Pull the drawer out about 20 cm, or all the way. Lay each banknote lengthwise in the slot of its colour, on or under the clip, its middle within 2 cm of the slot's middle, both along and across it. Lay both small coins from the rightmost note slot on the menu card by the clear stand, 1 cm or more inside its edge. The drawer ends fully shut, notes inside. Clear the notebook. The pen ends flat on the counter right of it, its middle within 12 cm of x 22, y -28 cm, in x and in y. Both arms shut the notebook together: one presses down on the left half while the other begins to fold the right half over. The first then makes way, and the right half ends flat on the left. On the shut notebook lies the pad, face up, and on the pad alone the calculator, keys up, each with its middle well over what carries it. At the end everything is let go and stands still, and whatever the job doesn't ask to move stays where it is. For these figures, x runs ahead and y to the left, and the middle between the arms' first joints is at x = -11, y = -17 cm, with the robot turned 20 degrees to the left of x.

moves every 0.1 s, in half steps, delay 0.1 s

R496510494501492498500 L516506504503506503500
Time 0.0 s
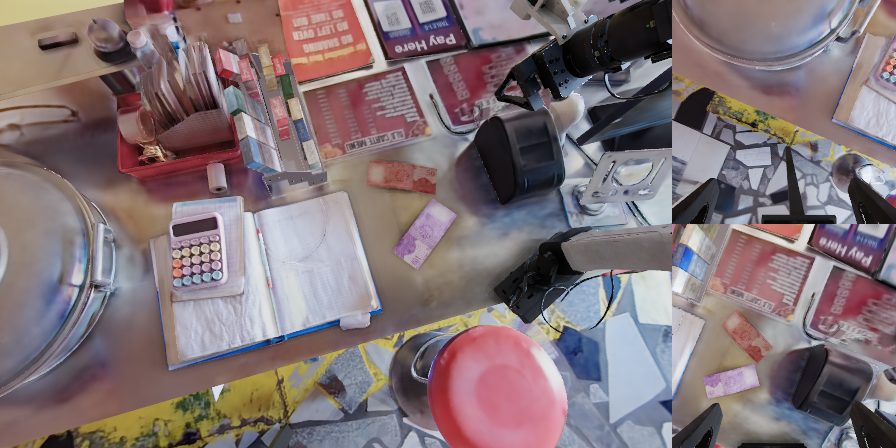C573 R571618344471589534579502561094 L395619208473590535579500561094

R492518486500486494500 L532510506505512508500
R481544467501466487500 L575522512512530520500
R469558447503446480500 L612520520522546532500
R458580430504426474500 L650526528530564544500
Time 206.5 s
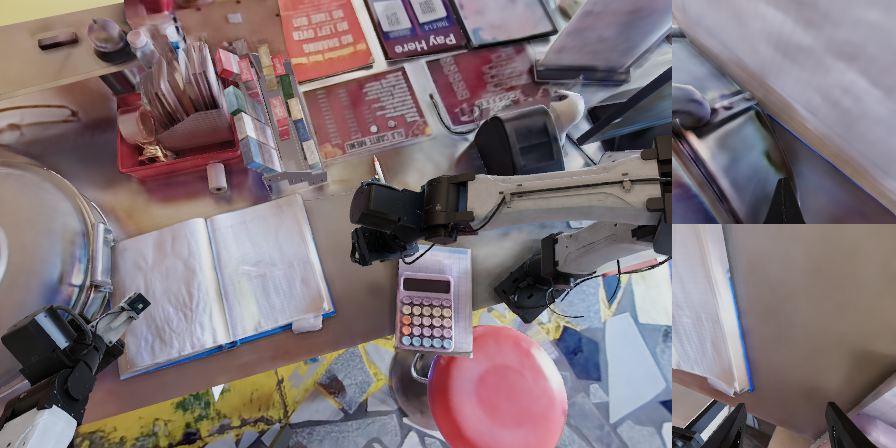C573 R515676288464593489589538524059 L385683258460583539553556436000

L485558518
L490560520494502498500
L496552522
L503538525
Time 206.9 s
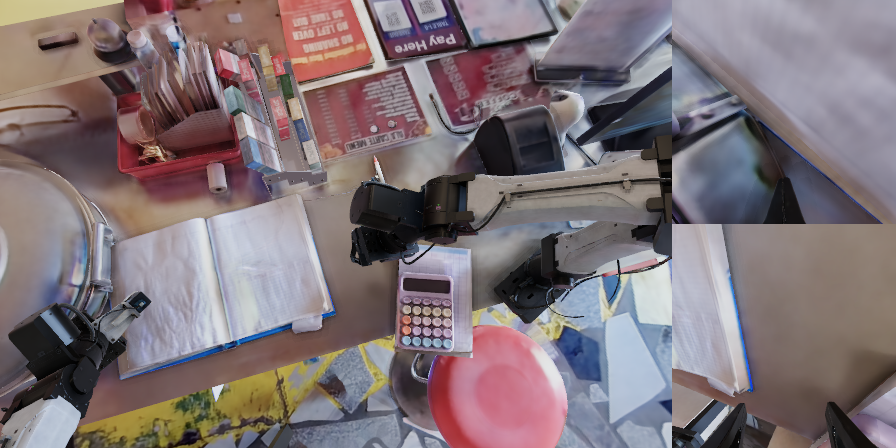C573 R515676288464593489589538524059 L383688258460583538554555436000

L510532525
L517528524
L526524523
L536524523
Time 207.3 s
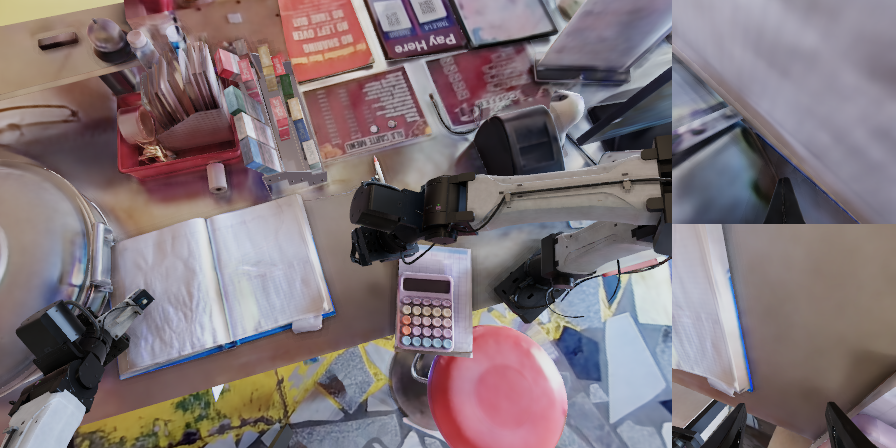C573 R515676288464593489589538524059 L383690260460583539553556436000

L541524522
L542524518
L543524517
L544524513494496498500
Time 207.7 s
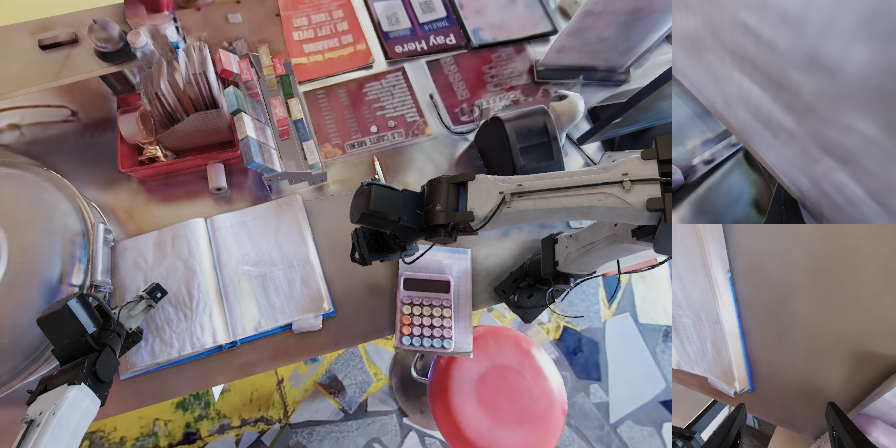C573 R515676288464593489589538524059 L389690264460582540552557436000

L551526513495498496500
L563528516494502493500
L574530520495506492500
L584532522494508489500
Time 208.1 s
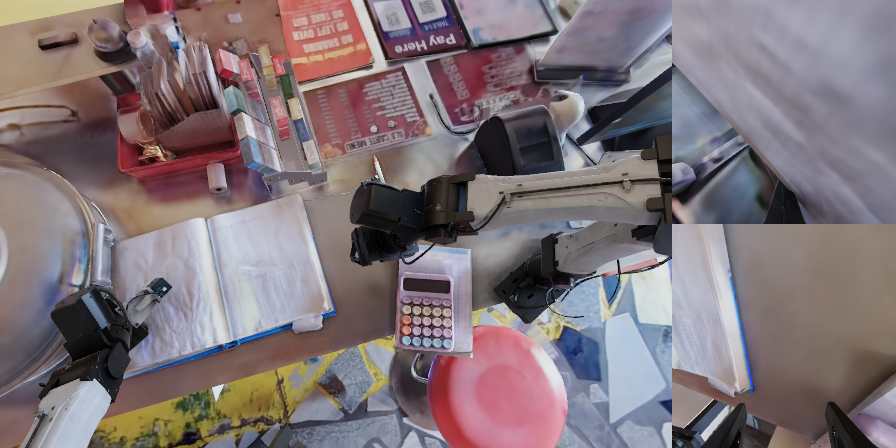C573 R515676288464593489589538524059 L390689265454580538553559439000

L590534522492510486500
L589536519492512486500
L585538514491512486500
L574542507489510485500
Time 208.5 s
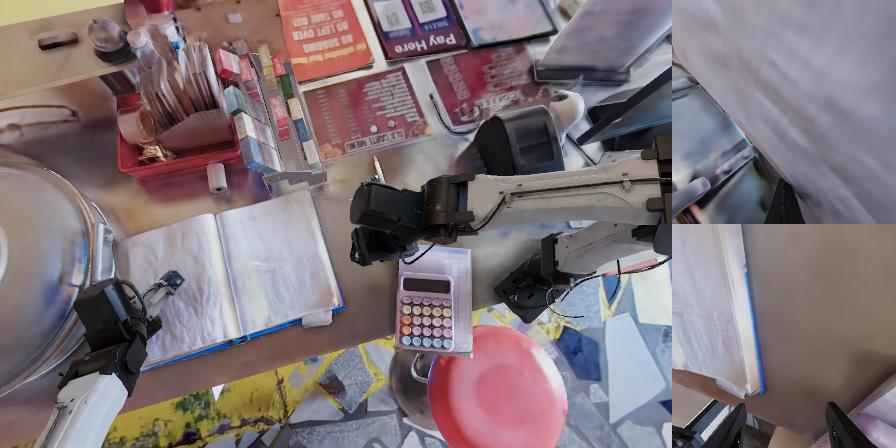C573 R515676288464593489589538524059 L397688268452578539552561441000

L566544502487510484500
L546546492486506486500
L532546484485504488500
L530546484485504490500
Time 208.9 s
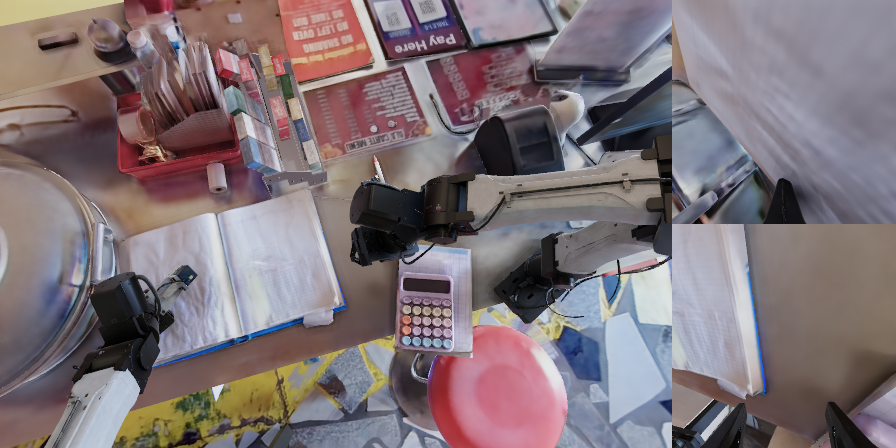C573 R515676288464593489589538524059 L402687271455579542552562441000

L528546483485506490500
L528546483485506490500
L525544484485506490500
L525544484485506490500
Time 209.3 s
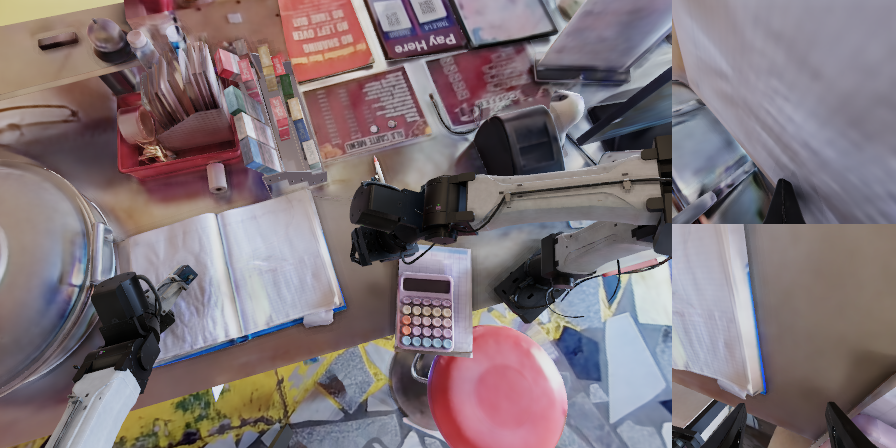C573 R515676288464593489589538524059 L402687271455579542552561441000

L525540486487506490500
L523540485488506491500
L523540485488506491500
L522540487488506491500
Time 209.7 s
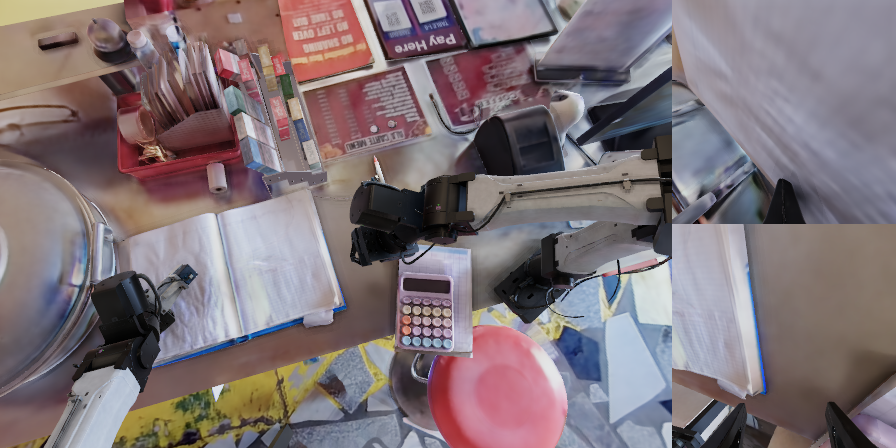C573 R515676288464593489589538524059 L402687271455579541552561440000

L523540485488506491500
L523540485488506491500
L523540485488506491500
L523540485488506491500
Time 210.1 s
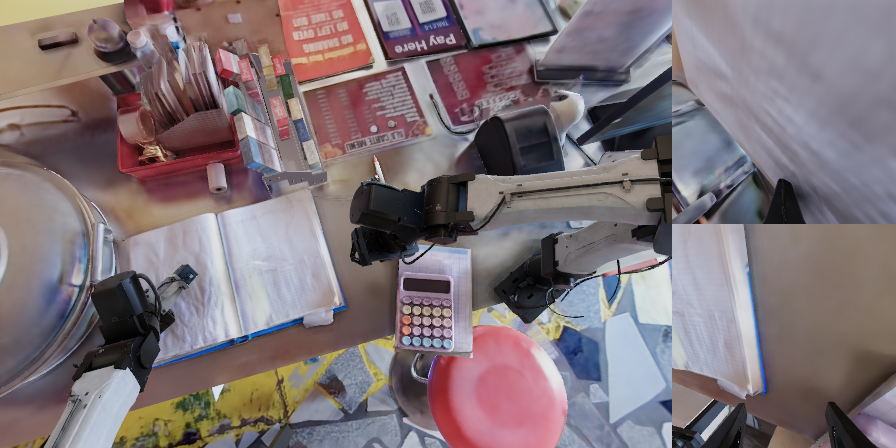C573 R515676288464593489589538524059 L402687271455579541552561440000

L523540485488506491500
L523540485488506491500
L500500500500500500500
hold
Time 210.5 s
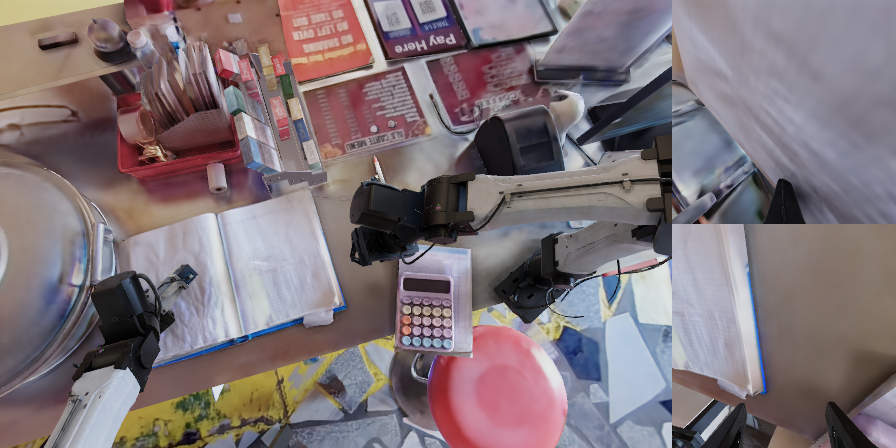C573 R515676288464593489589538524059 L402687271455579541553561441000

hold
hold
L501504498
L501504496
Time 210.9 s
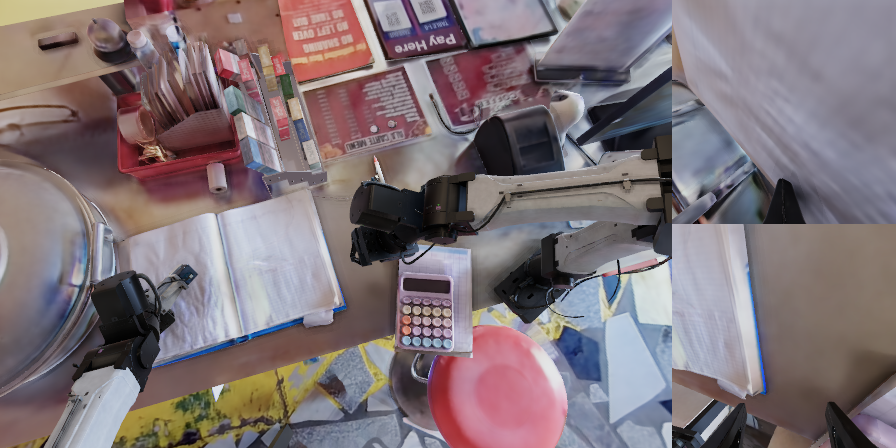C573 R515676288464593489589538524059 L402687271455579541553561441000

L501504498
L501504498
hold
hold
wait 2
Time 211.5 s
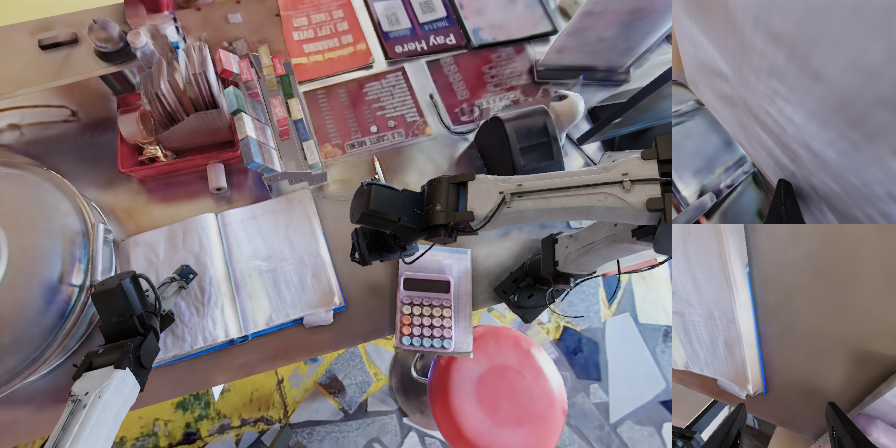C573 R515676288464593489589538524059 L402687271455579541553561441000

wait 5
L501496496
L502490494
L505468487
L508448479
L509434471504494491514
L505422470511488483506
L492424477526474471513
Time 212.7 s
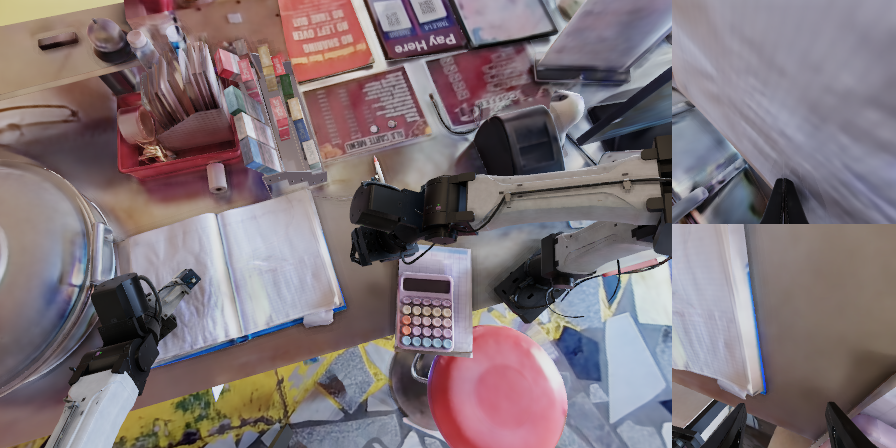C573 R515676288464593489589538524059 L406686268460583538555555437005

L482428485536462462508
L472432494543452455521
L468434500549448450514
L472436506553446447521
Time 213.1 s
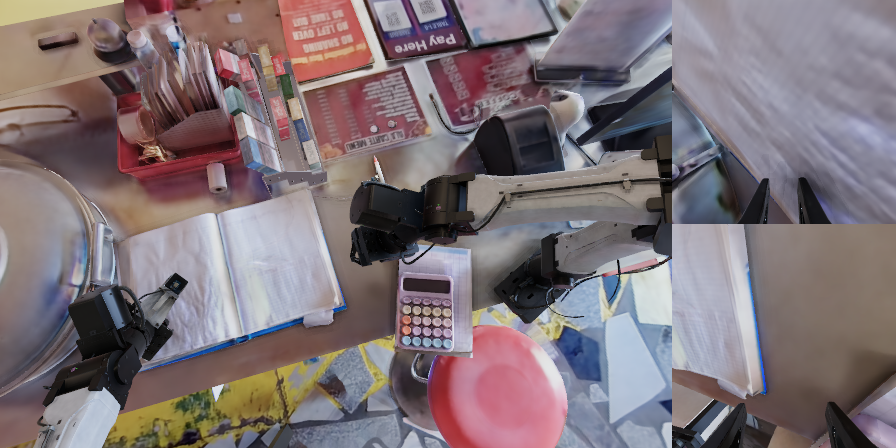C573 R515676288464593489589538524059 L408685263475589539575543449025

L475436510555444446514
L475436516557444443521
L474438518557444443514
L473440520557444441521
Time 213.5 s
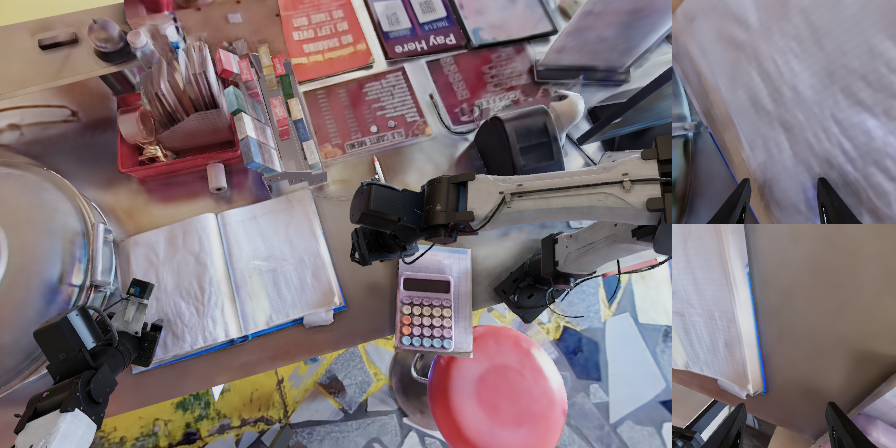C573 R515676288464593489589538524059 L408685260492588548595520478052

L475438520559444441514
L472436521558444443521
L469432524558444445514
L465426529555450459514
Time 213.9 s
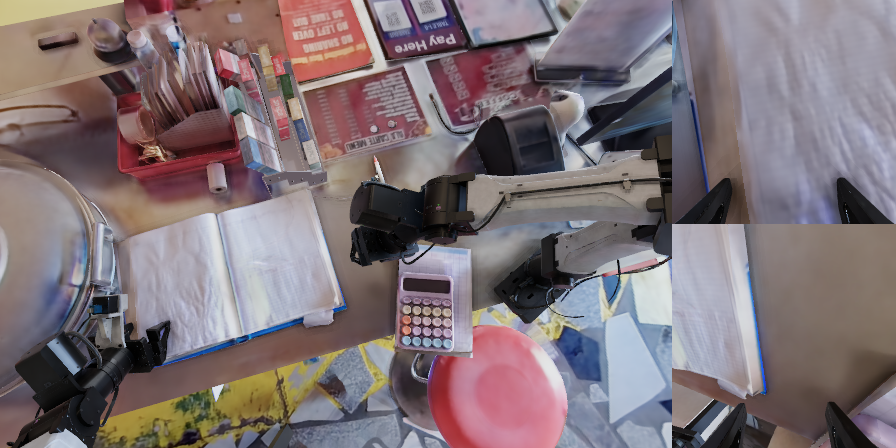C573 R515676288464593489589538524059 L409687257508580560599485507079

L458420535552458471507
L455414538545470489500
L455422534536478501500
L456426530530484512500
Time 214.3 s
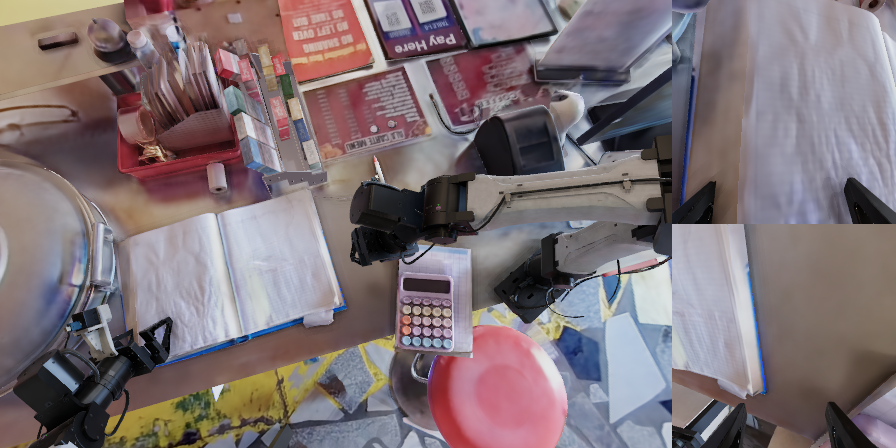C573 R515676288464593489589538524059 L410687257513570570590462521089

L455430528526488516500
L455434523524490520500
L455434523524490522500
L457438522522492521500
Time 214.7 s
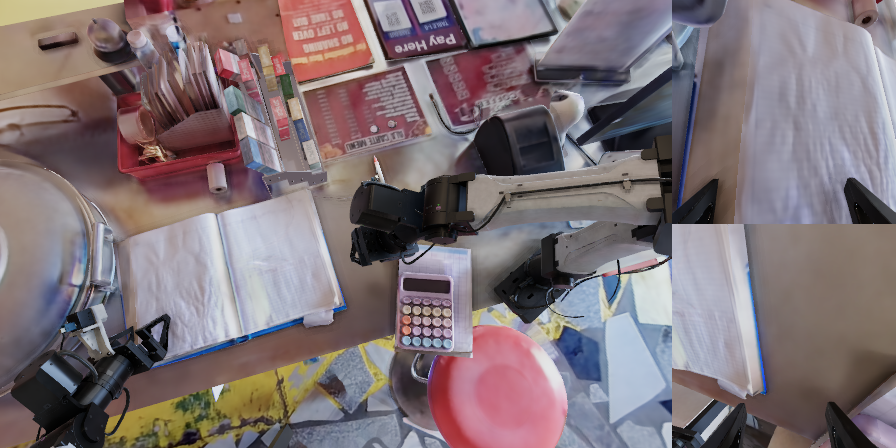C573 R515676288464593489589538524059 L409685258513567573588459522089

L465452519517492517500
L476474512508494512500
L485492505503496508500
L493498502
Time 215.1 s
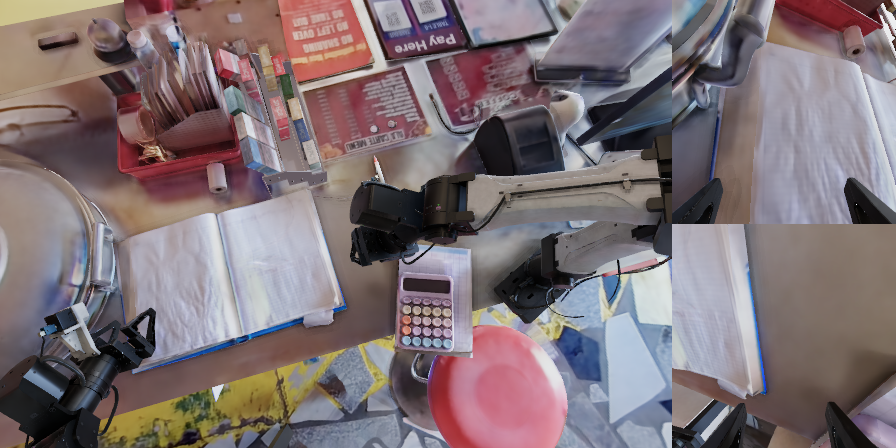C573 R515676288464593489589538524059 L405678261506561579590464522089

L497498501
L500500500
hold
hold
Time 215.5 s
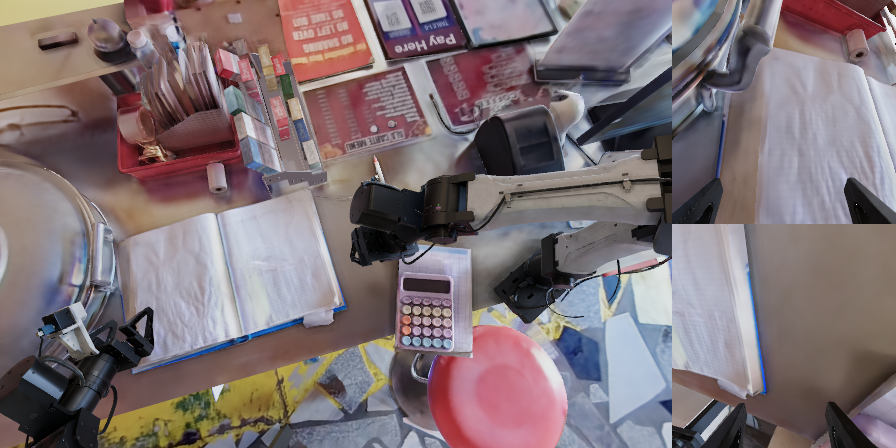C573 R515676288464593489589538524059 L404678261504561579591465523089

hold
L501504503
L499508504
L494518510
L491528518
L486542525
L484552530
L487546529
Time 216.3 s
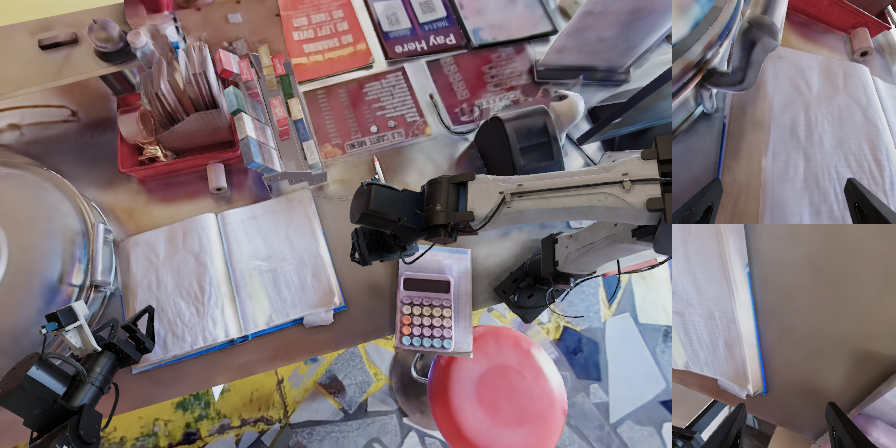C573 R515676288464593489589538524059 L403681262504561579591465523089

L489538528
L495530524
L500528523
L509522521
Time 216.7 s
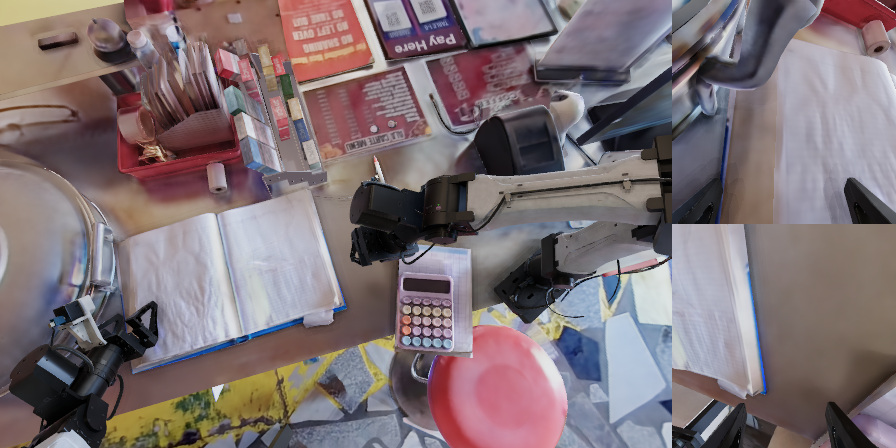C573 R515676288464593489589538524059 L401686265504561579591465523089

L520516521
L531514520
L536516518
L537520514
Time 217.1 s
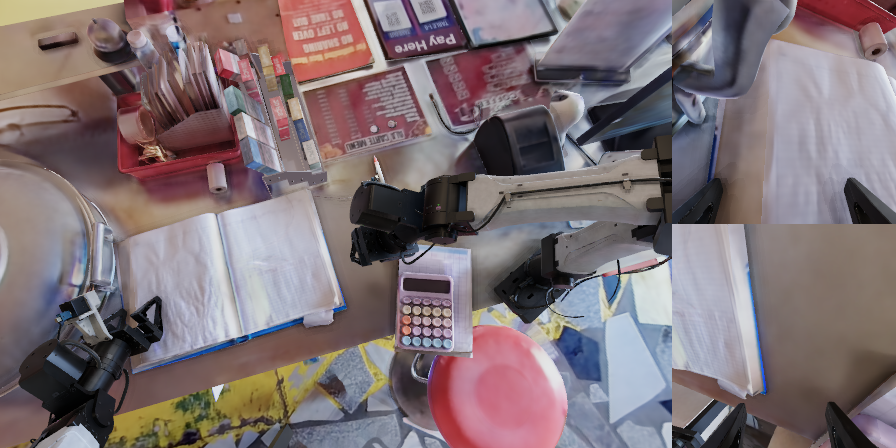C573 R515676288464593489589538524059 L403686267503560580591466522089

L541522511
L542522508495500496500
L542520508495498496500
L541518510
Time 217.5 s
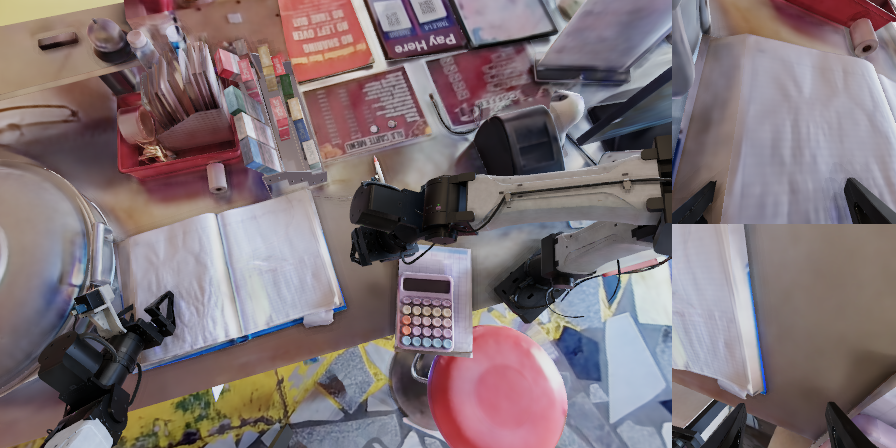C573 R515676288464593489589538524059 L409687270503560580591466522089

L548516510
L558516512498504495500
L568514511498508493500
L575512512497510490500
